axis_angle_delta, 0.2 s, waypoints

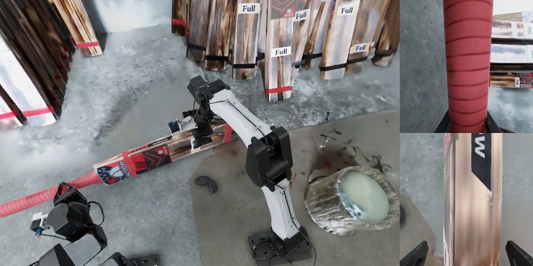R 404 -14 95, -11 41 -91, 97 24 -1, 95. L 281 434 88, 79 53 -30, 33 3 94, 33. Camera 65 10 783, 45 -7 -89, -16 -99 0

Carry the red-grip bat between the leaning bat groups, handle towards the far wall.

right position: 0.1 0.5 -0.5; rotation: 0.31 -0.64 -0.70 0.7; gripper: 9.5
left position: -0.1 0.2 0.1; rotation: 0.27 -0.22 0.94 0.9; gripper: 0.0
